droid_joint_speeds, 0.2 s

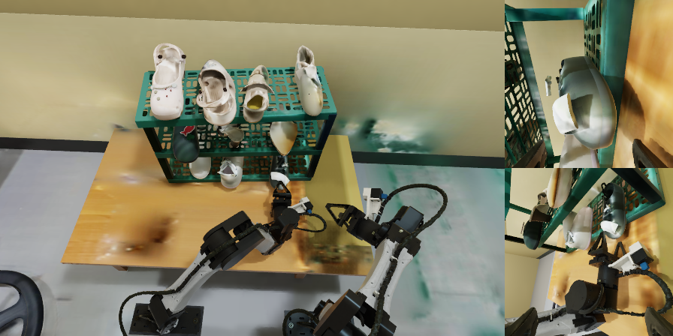R joints -38 72 55 -55 -65 -10, 280 -257 228, 67 63 -39, 9 -60 -80, 93. L joints -52 140 72 57 -54 81, 442 -108 55, 99 5 -12, -12 1 -99, 76. Camera -89 -14 998, 55 1 -83, 4 -100 2

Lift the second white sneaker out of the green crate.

[0.00, 0.00, 0.00, 0.00, 0.00, 0.00, 0.00, -0.05, -0.22, -0.22, -0.07, -0.01, -0.15, 0.19]
